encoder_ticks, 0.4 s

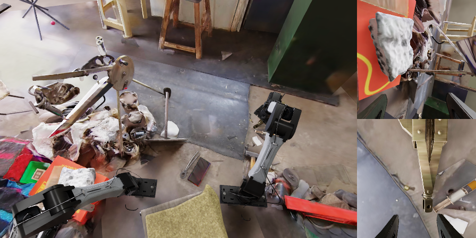R joints -20 143 96 -21 2 26, 497 -444 123, 34 -17 -93, -70 -70 -13, 51. L joints 132 129 80 -88 47 54, -79 527 259, 87 12 -47, 46 8 88, 79. Camera -165 49 1137, 51 2 -86, 8 -100 2
1820,3672,3135,1814,2076,2344,51,3547,3513,2961,1049,2586,2662,79

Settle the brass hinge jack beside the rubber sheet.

1808,3732,3160,1824,2104,2348,50,3547,3513,2961,1049,2586,2662,80
